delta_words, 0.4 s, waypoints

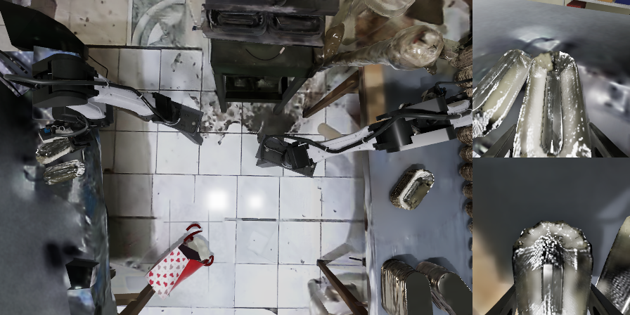R 645 833 193, 9 98 18, 90 0 -44, 67. L -597 863 108, -75 46 -47, -53 0 85, 67. Camera 860, 3 100 6, 100 -3 0

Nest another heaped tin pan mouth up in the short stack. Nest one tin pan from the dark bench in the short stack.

R left 3 up 34 tipleft 1 close 41 L right 2 up 34 away 1 tipright 1 close 41
